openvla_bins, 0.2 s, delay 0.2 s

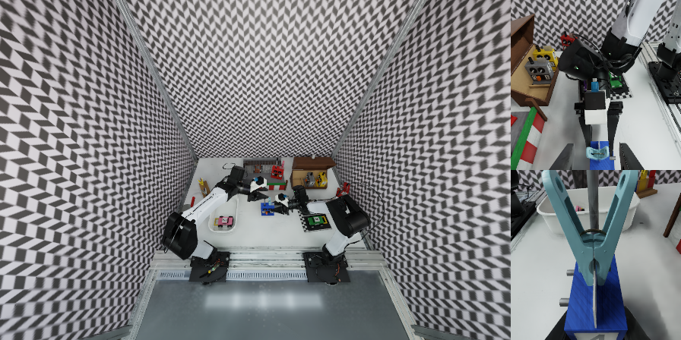R 107 225 865, -94 21 26, 2 -75 66, 34. L 54 122 744, 93 24 26, -3 79 -61, 36. Camera 896, -1 -63 -77

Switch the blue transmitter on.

128 128 127 128 127 128 0 118 130 129 128 129 129 101
